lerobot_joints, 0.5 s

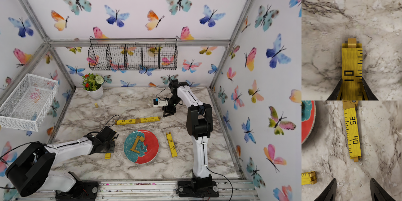R joints 11 130 113 -71 -23 -78, 427 -158 88, -5 40 -91, 100 0 -5, 54. L joints -36 82 32 -23 -10 -33, 227 184 15, 34 -1 -94, -2 -100 0, 30. Camera -121 -63 884, 63 -1 -77, -1 -100 0
{"right_j1.pos": 10.7, "right_j2.pos": 129.9, "right_j3.pos": 113.0, "right_j4.pos": -70.8, "right_j5.pos": -23.0, "right_j6.pos": -78.1, "right_grip.pos": 58, "left_j1.pos": -36.0, "left_j2.pos": 81.9, "left_j3.pos": 32.2, "left_j4.pos": -23.3, "left_j5.pos": -10.4, "left_j6.pos": -33.3, "left_grip.pos": 32}

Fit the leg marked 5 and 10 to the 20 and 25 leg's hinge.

{"right_j1.pos": 10.7, "right_j2.pos": 129.9, "right_j3.pos": 113.0, "right_j4.pos": -70.8, "right_j5.pos": -23.0, "right_j6.pos": -78.1, "right_grip.pos": 59, "left_j1.pos": -35.3, "left_j2.pos": 77.0, "left_j3.pos": 37.6, "left_j4.pos": -33.5, "left_j5.pos": -10.1, "left_j6.pos": -32.6, "left_grip.pos": 24}
